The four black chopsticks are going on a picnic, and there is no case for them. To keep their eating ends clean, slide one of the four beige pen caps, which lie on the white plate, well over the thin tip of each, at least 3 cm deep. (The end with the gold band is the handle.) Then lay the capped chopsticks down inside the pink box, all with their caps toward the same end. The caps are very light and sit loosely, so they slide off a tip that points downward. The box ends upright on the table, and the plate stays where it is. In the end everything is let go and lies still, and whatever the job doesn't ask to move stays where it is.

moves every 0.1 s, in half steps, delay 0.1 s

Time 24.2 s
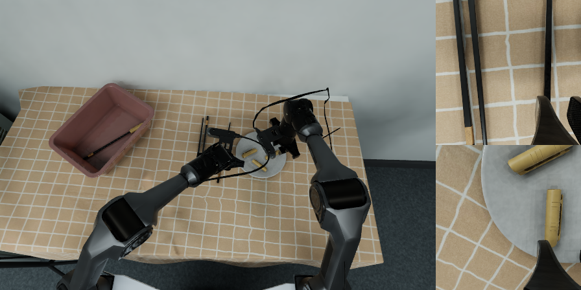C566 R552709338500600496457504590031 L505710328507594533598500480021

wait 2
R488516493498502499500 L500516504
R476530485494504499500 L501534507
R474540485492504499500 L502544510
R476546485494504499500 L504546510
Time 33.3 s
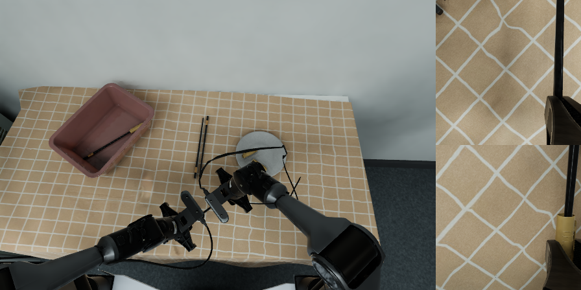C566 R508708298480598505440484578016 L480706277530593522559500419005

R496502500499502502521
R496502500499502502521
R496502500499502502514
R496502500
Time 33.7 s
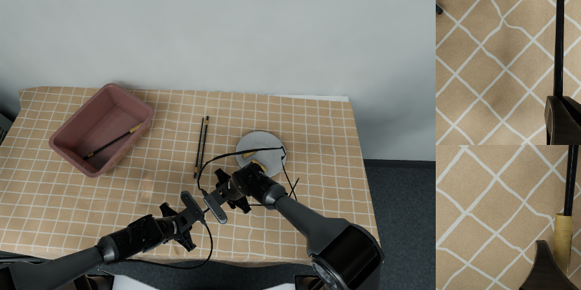C566 R507708297481598505440484578035 L480706277530593522559500419005

R496502500
hold
R522496516
R543488531
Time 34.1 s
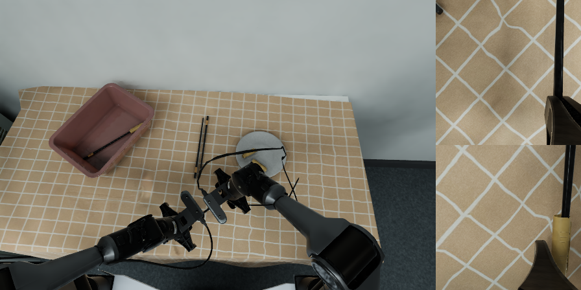C566 R507707298480598505441483579035 L480706277530593522559500419005

R570484565497502501495
R587478591495504502495
R586484615488506503500 L502474501509500489496
R581496621481506503500 L502448501516500478496
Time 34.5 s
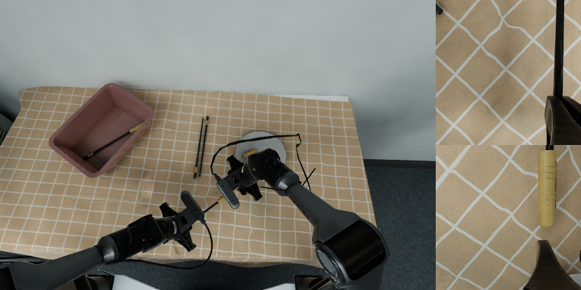C566 R517705309478597506444483581031 L480706277530593522559500420005

R574502618479506504500 L494414498520500474496
R569504610478506506500 L488396493521502476496
R560504595484508506500 L461406510517502486496
R554504584491508507500 L435426529513500495496
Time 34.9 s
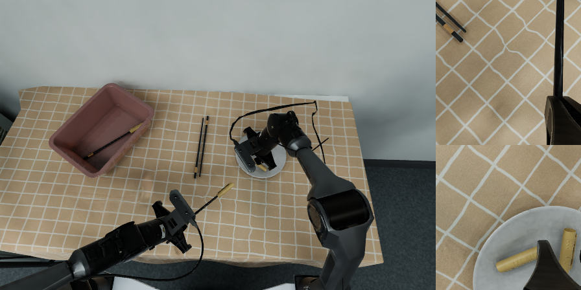C566 R528706330476597498449489585031 L480691278543584532560500420005

R538514553493504506500 L419460552508502501496
R524522530494502504500 L415484562503502503496
R511518509493498501500 L414500570500504504496
R506508502 L415502572500506504496
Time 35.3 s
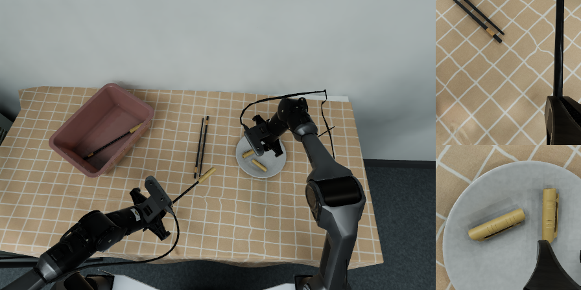C566 R534708340473596497453489587031 L468684285543583537562503421005

R504500500 L409504581500506504496
R505498498 L405506586498506504496
R505498498 L399508590498506504496
R505498498 L395508592498506504496
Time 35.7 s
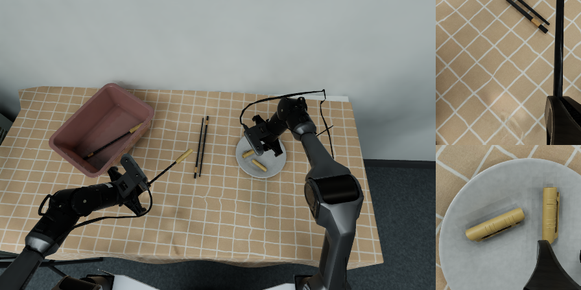C566 R534709340473596496452490587031 L452684300540584538562506422005

R505498498 L395508592498506504496
R504500500 L395508594498506504496
L395508592498506504496
L395508594
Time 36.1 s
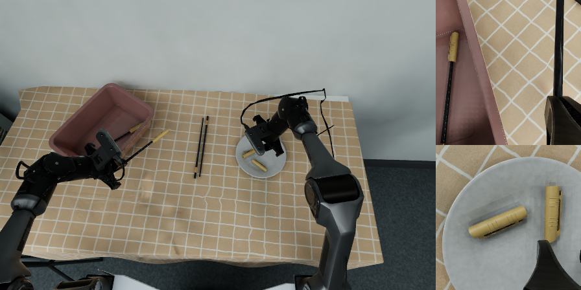C566 R534709340473596495452491587031 L430685319537585538561508421005

L395508592497504501496
L395508592497504501496
L403508585499504502496
L409510576498506504496
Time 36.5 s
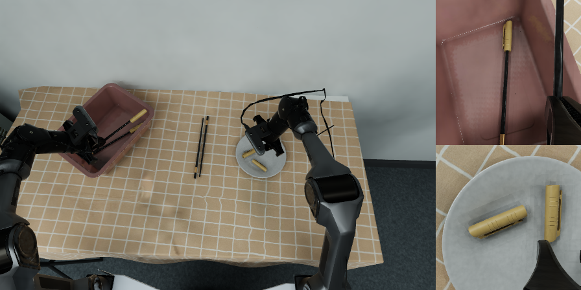C566 R534709340473596494452491587031 L412686336535585539561510422005

L431510555497506503496
L452510536496504500496
L479508515496504500496
L493506501
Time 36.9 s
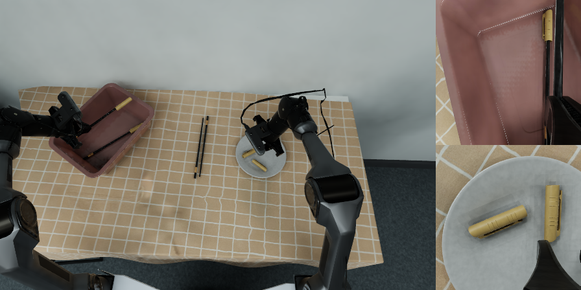C566 R534709340473596494452491587031 L400687347534586539561512421005

L500506496
L502506494
L502508494
L502508494
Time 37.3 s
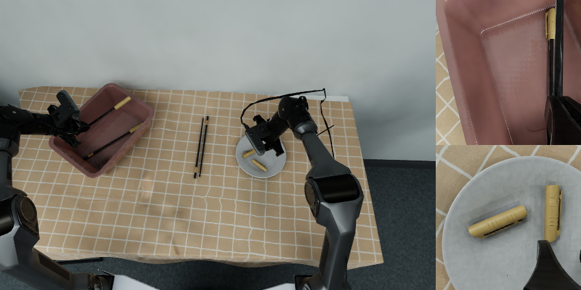C566 R534709340473596494452491587031 L399687347534586538560512421005

L502506494
L502502496
hold
hold
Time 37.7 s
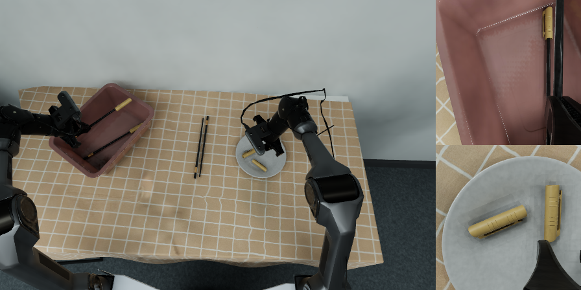C566 R534709340473596494452491587031 L400687346535586537560510420005

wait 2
L500534500497500503496
L498568499494500508496
L498608499491500511496
L498630504489500515496
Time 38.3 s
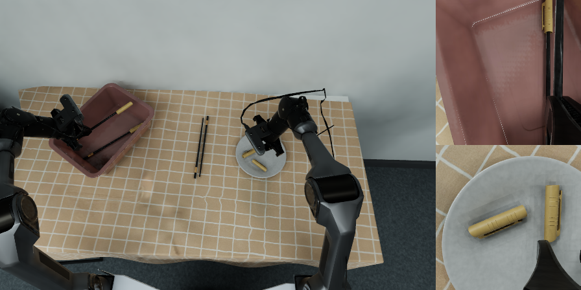C566 R534709340473596494452491587031 L399693346533588535559509420005

L502614505492500514496
L502592505495500513496
L502564505499500508496
L502550505
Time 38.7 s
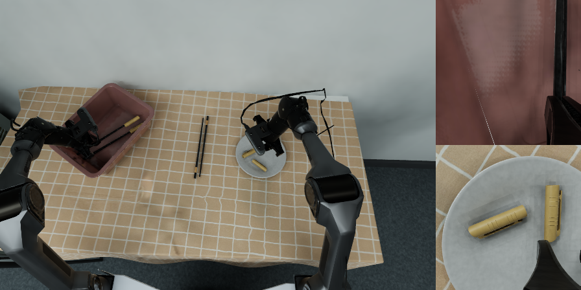C566 R534709340473596494452491587031 L398711345528592529559508420005

L503530503
L506516502
L507506503503500499514
L509502504503500499510
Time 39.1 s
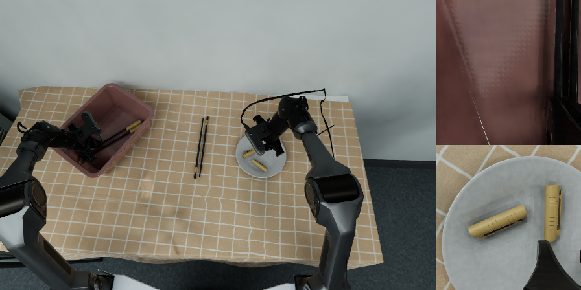C566 R534709340473596494452491587031 L398716345526592529558509419006

L509502504503498499506
L507502503
L506502502
L504498502
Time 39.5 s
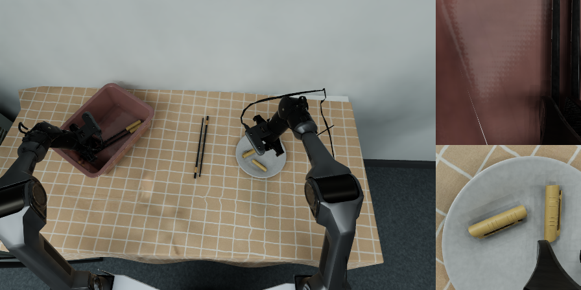C566 R534709340473596494452491587031 L398716345526592530558509419015

L504466502
L502434501
L502386501
L501352498
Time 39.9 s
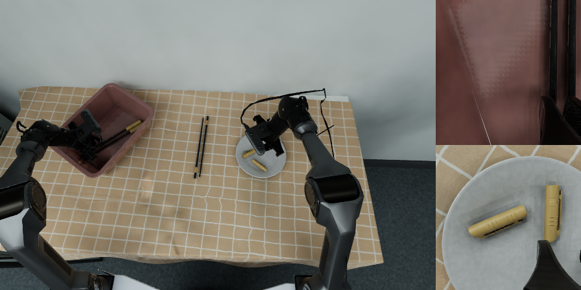C566 R534709340473596494452491587031 L399711346526591531559510420015

L540364489497490501508
L580392480494478499508
L622444474492464499500
L643480472490456498500
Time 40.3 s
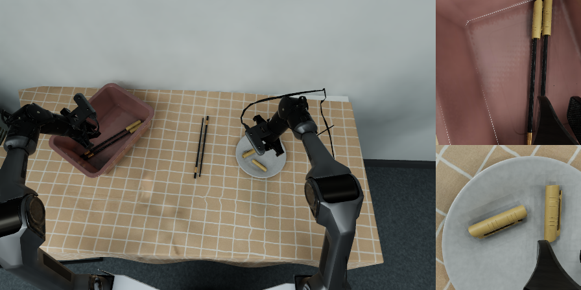C566 R534709340473596494452491587031 L404692346525591532562510423021

L649502472492452499500
L646506478494450499500
L646504479496448498500
L645500481497446497500
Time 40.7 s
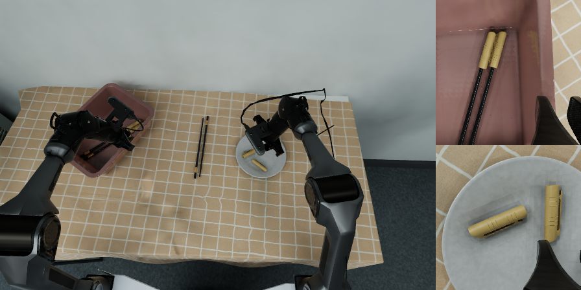C566 R534709340473596494452491587031 L434691340518593531580504441022

L642514482499448497500
L637528484499450497500
L628558491501454498500
L620580494501456498500
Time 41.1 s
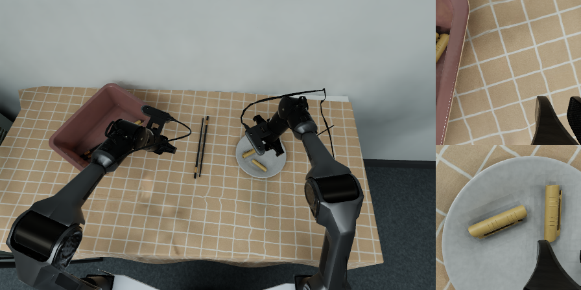C566 R534709340473596494452491587031 L460695335511594532593501464022

L606584497502462496500
L595578501503466497500
L569556506503474497500
L551538509505480498500
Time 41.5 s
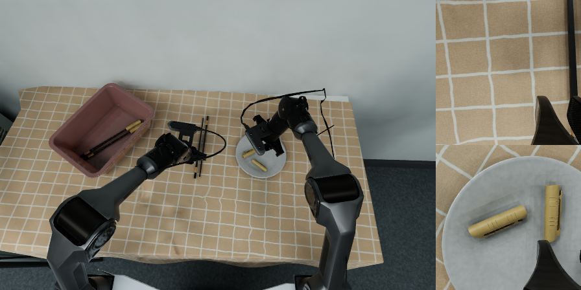C566 R534709340473596494452491587031 L477710332505595531599500484022

L526516511505490498500
L512502514507494499500
L505494515
L503492514
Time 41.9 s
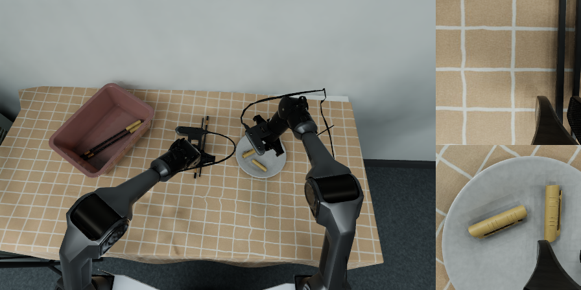C566 R534709340473596494452491587031 L482714332503595531600500490022

L502494512
L502494512
L502494510
L501496507
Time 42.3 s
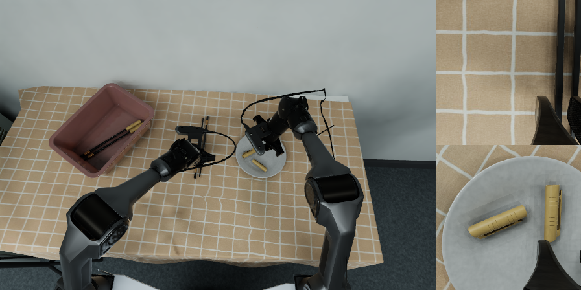C566 R534709340473596494452491587031 L482714333503594533600500491022

hold
hold
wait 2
R483514493 L502508510
R466528488496500498500 L502514520
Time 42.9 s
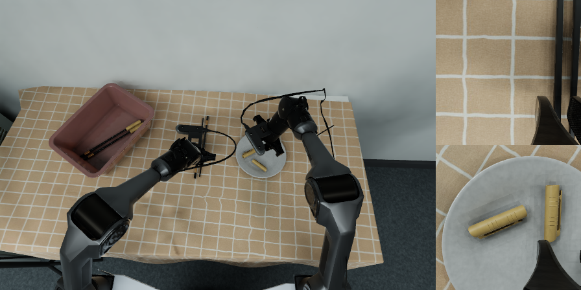C566 R534709340473596494452491587031 L482713334503594534600500491022

R462538486 L502522520
R461544485494500499500 L499524517
R473542491 L497524512
R483540495 L494520508
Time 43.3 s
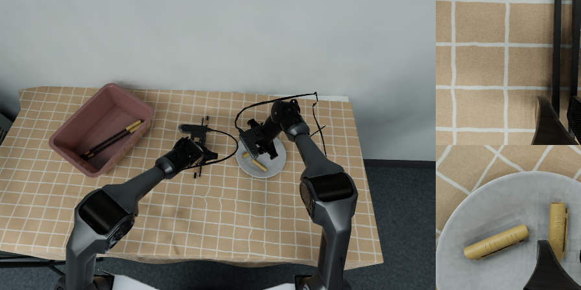C566 R530713338473596492451493587031 L484716336503594534600500490022

R491526496 L493516506
R493516497 L492512503
R493510497501500498490 L490506502497500501492
R493510497501500498490 L491508501497500501492
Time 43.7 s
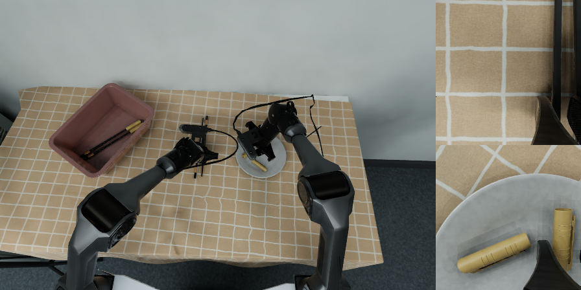C566 R529717338473596491451494587028 L484718337504594534599499490020

R493510495500500500495 L491508501
R495510496 L489508500
R495510496500502500486 L492508499497500501486
R495510496500500500486 L493506497497500501486
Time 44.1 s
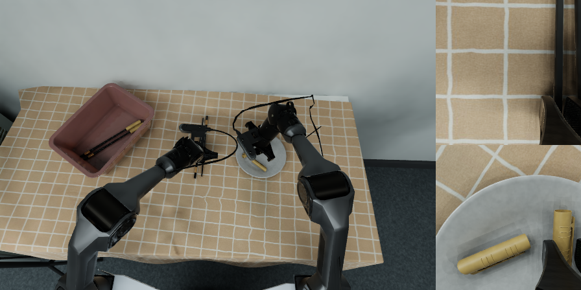C566 R529717338473596491451494587019 L484718337504594535599499490010

R496510498500500500492 L495506496
R496508498500500500493 L495506496
R497508497498500499493 L495506496
R499492497 L495478496
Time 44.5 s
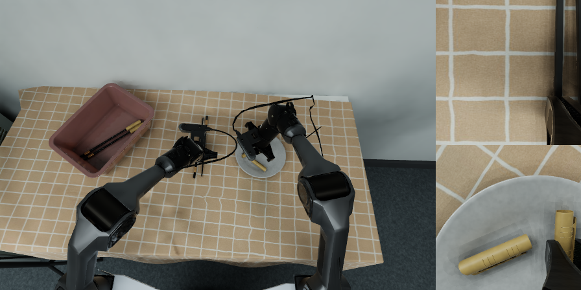C566 R529717338473596492451494587016 L484718338504594535599499489005

R499474497 L495450496
R497448486501498498490 L496434459499514502496
R499424476503498497490 L501422426502528501496
R503426458509496495490 L508438395506546496496
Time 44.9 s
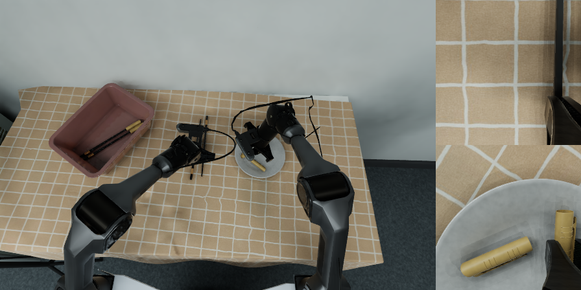C566 R527715337473596492452494587016 L481714334503595531599502487005

R506440446513494495490 L517458373507556494496
R507460438516494494490 L520472361508564492496
R506468440518494493490 L521476359509566493496
R506470440521494492490 L519476358510566491496
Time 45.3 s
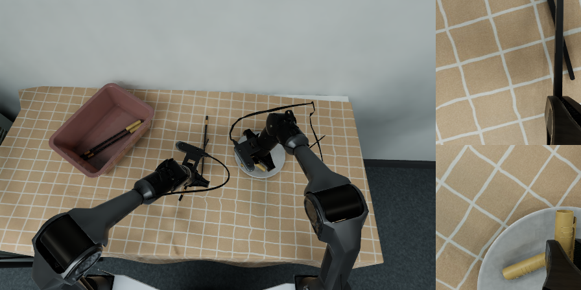C566 R527709326476597494449493586016 L480710312512595528591501459005

R504470439523492492490 L519476358508564491496
R500474444522494494490 L519476373508558491496
R493476449519496495490 L520478387507552490496
R483482464514498497490 L518478416506540492496
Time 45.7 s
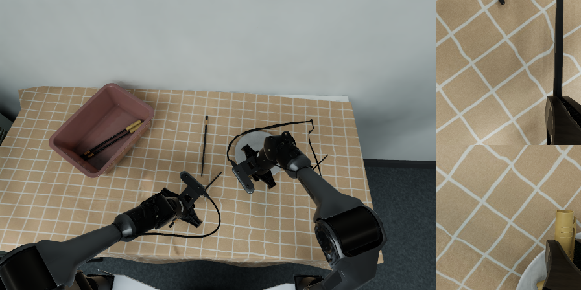C566 R526708314480598501445488583016 L480709289522595524572500430005

R474488474512498498490 L517480440506530492496
R478490486509500499490 L516482468506518492496
R482490492506500501490 L516482487505510493496
R493484501506500501490 L517482496505504493496
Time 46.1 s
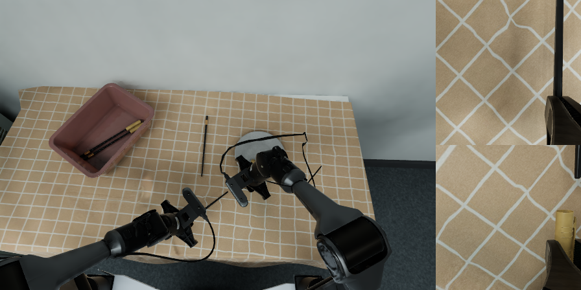C566 R522709307481598504444486582016 L480708279526594520561500421005

R499482506506500501490 L515482500505502493496
R502480510 L515482500505502493496
R504480510 L514482502505502493496
R504478510 L513486501504502495496
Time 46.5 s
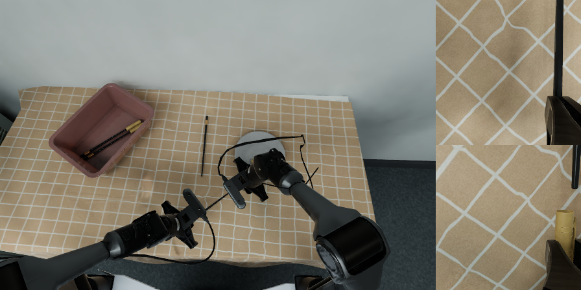C566 R521710307481598504444486582016 L481707278528594520560500420005

R504478510 L510490502
R505482509 L507494503
R503488508 L505494504
R501492507 L503496503
